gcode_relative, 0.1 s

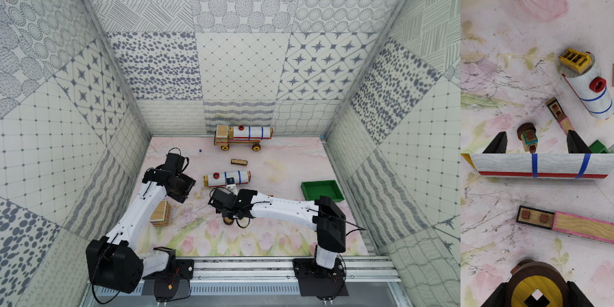R 221 45 121, 47 8 -88, 15 -99 0, 51. L 271 232 165, 31 -20 -93, 80 -48 37, 54. Camera -112 59 894, 63 -1 -78, -1 -100 0

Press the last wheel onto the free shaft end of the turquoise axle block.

T1 G91 G1 X-3.8 Y3.7 Z-2.8 A0.0 B-0.2 C-0.3 S10.1
T2 G91 G1 X0.0 Y0.0 Z0.0 A0.0 B0.0 C0.0 S55.5
